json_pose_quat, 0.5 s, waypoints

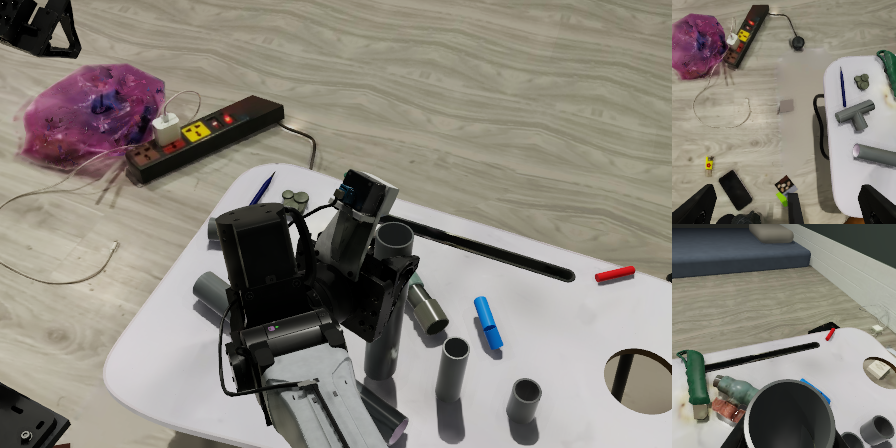R 273 -146 188, 92 -23 -32, -22 -97 7, 40. L 276 273 307, 50 -1 -87, 0 -100 2, 95. Camera -207 -337 817, 59 31 -75, 47 -88 0
{"right": {"position": [0.273, -0.146, 0.188], "rotation": [0.092, 0.810, -0.072, 0.574], "gripper": 0.040}, "left": {"position": [0.276, 0.273, 0.307], "rotation": [0.008, 0.966, 0.002, 0.260], "gripper": 0.095}}

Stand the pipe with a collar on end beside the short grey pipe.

{"right": {"position": [0.264, -0.145, 0.201], "rotation": [0.074, 0.780, -0.096, 0.614], "gripper": 0.000}}
